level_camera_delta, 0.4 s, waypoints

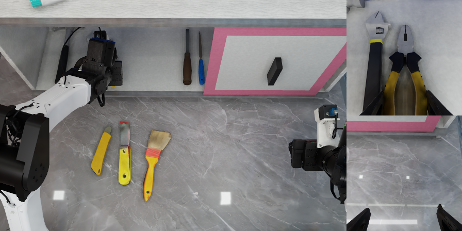R 337 758 262, 0 82 57, 100 0 0, 92. L -202 812 523, -5 76 65, 100 4 3, 57. Camera 879, -1 91 42, 100 1 0

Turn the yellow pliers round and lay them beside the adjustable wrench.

R500500500500501500501 L509503508502505495481
